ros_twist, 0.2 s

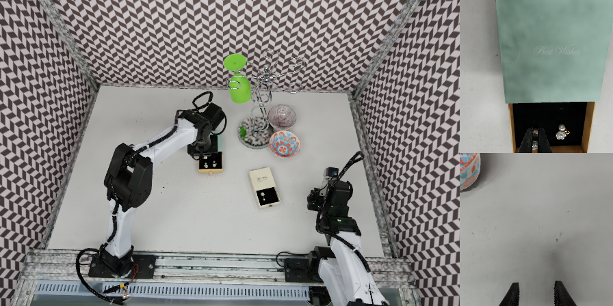R 242 -334 65, 68 -11 -72, -17 -99 0, 30. L 385 67 67, 18 -3 -98, 6 -100 4, 6. Camera -108 -13 962, 48 -1 -88, 2 -100 2

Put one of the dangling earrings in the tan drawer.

right_twist: {linear: {x: 0.000, y: 0.000, z: 0.000}, angular: {x: 0.00, y: 0.00, z: 0.00}}
right_gripper: {position: 0.030}
left_twist: {linear: {x: 0.028, y: -0.011, z: -0.047}, angular: {x: 0.04, y: 0.04, z: 0.00}}
left_gripper: {position: 0.003}
